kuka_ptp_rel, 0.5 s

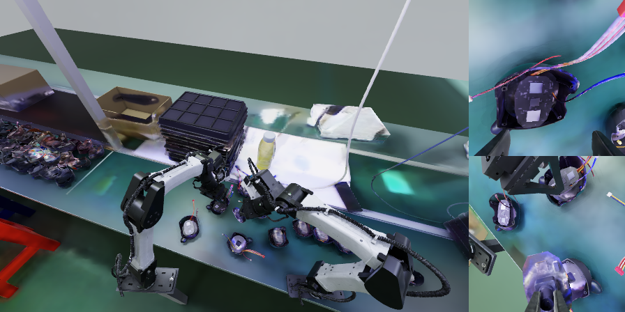R joints 47 77 67 -48 -15 31, 197 -35 186, 16 55 -82, 39 -80 -46, 11. L joints -30 113 90 -65 20 1, 302 73 83, -14 -31 -94, -49 -81 33, 65. Camera -118 -3 831, 68 1 -73, 4 -100 2

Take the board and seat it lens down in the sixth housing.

R: PTP_REL {A1 -8.66, A2 -1.81, A3 -14.42, A4 24.31, A5 -13.71, A6 13.96}
R: GRIP(0.3)
L: PTP_REL {A1 6.61, A2 -5.09, A3 -10.31, A4 9.61, A5 19.50, A6 -3.50}
L: GRIP(65.6)
